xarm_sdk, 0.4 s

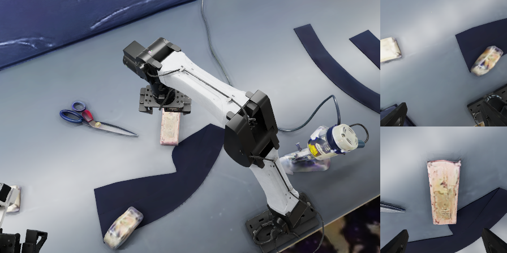R 401 -59 113, -1 -1 -100, -47 -88 1, 93. L 215 338 223, 25 -16 -95, -50 -87 1, 94. Camera 66 25 801, 35 -16 -92, -42 -91 0
right.set_servo_cartesian([400.6, -59.1, 112.6, 179.3, 0.5, -27.9])
right.set_gripper_position(839)
left.set_servo_cartesian([214.7, 338.2, 222.8, 179.4, -17.3, -29.6])
left.set_gripper_position(841)

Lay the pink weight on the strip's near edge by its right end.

right.set_servo_cartesian([402.4, -59.9, 83.3, 179.3, 0.4, -27.7])
right.set_gripper_position(850)
left.set_gripper_position(848)
